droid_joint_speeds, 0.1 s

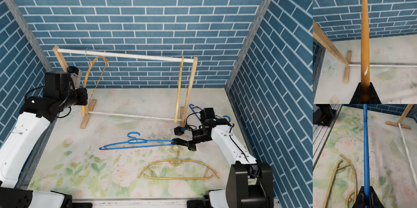R joints 3 79 55 -56 -57 -88, 240 -154 181, 6 84 -54, 99 3 16, 7. L joints -12 80 90 -46 -6 -4, 393 238 343, 81 -8 -58, -10 -100 0, 11. Camera -135 -65 881, 65 -1 -76, -1 -100 1

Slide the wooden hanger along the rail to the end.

[0.00, 0.00, 0.00, 0.00, 0.00, 0.00, 1.00, 0.35, 0.01, 0.00, 0.00, 0.34, 0.21, 1.00]
